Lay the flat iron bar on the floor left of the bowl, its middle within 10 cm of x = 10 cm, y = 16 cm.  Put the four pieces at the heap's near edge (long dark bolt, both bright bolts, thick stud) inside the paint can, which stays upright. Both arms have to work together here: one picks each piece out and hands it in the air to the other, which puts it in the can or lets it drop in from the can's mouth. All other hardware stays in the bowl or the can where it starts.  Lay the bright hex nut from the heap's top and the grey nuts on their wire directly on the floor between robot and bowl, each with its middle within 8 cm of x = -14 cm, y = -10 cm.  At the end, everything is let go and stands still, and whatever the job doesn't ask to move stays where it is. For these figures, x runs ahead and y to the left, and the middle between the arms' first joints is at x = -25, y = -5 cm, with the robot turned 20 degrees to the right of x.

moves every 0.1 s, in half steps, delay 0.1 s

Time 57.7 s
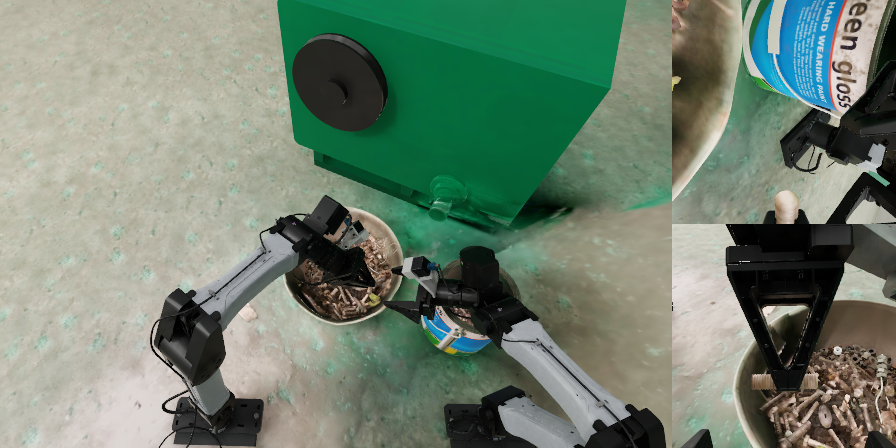C558 R527693328410535526529502596079 L518696331573565479562424481010

hold
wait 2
R491496511503504503500
R482496519506506502500
R461506522504506501500
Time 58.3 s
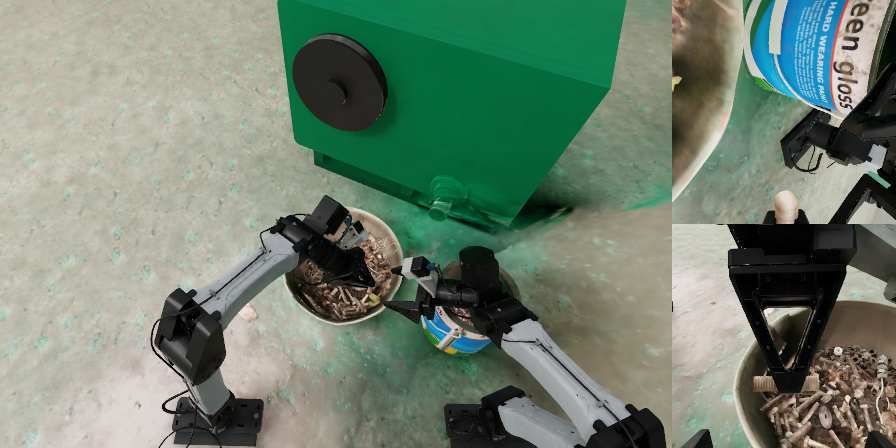C558 R526693328410535526528501596079 L518697331573565479562424482010

R445520525502504501500
R449524523497504500493
R459520523499506502493
R479506522502508501487
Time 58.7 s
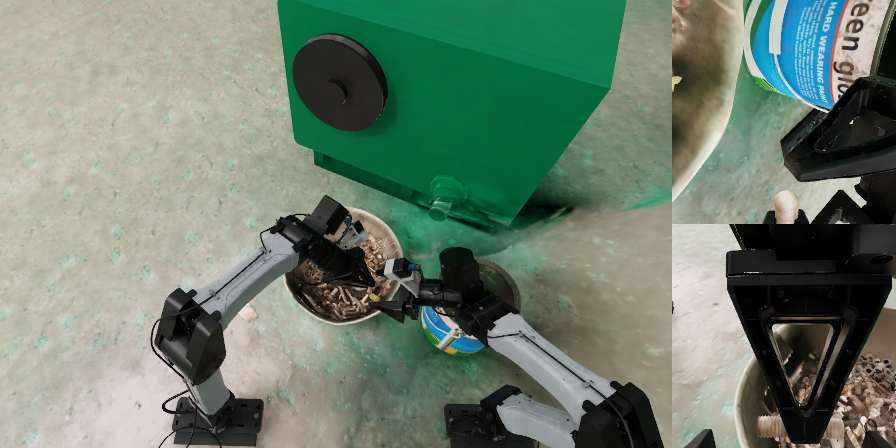C558 R518696329410536524526502596074 L518697331573565479562424482010

R490498518503506503491
R499496517503506503487
R500496513503506503492
R500498513502504501495
